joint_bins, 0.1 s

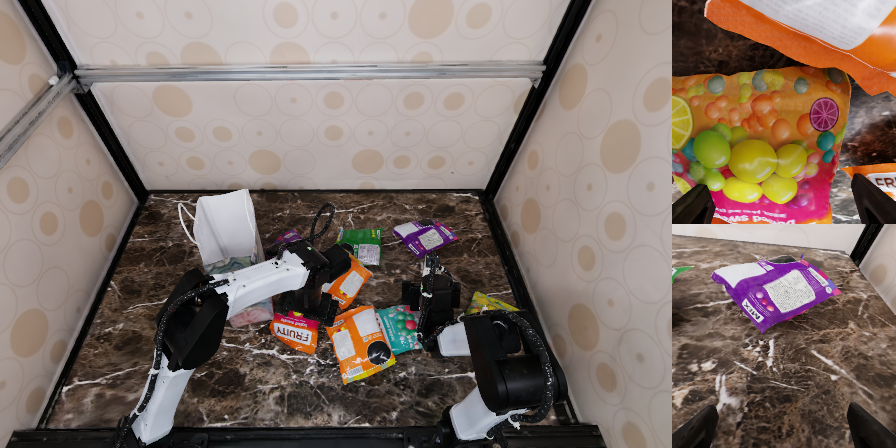R joints 7 90 21 39 17 0, 370 -310 50, 85 -19 -49, -14 -98 14, 94. L joints -47 127 101 -68 -4 -34, 282 7 37, 2 9 -100, -24 -97 -9, 92. Camera -129 -57 884, 64 -1 -77, -1 -100 0

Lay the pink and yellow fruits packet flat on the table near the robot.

128 128 128 128 128 128 255 128 128 128 128 127 128 229
